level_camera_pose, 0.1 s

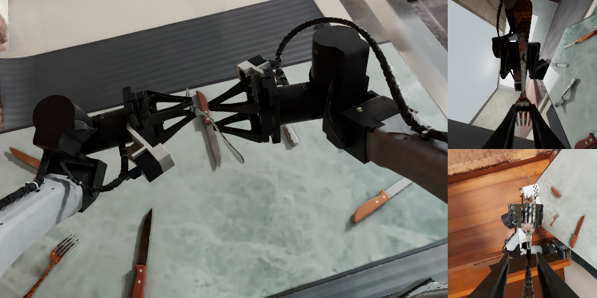R -8 435 276, -99 13 -10, 15 97 -21, 42. L -58 459 305, 96 -9 26, 15 96 -22, 25. Camera 701, 0 89 45, 100 0 0
R498609319401513490515597479042 L485615326596491526515596478025

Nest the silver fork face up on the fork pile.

R497610320401513490515597479042 L485614326596491526514597479000
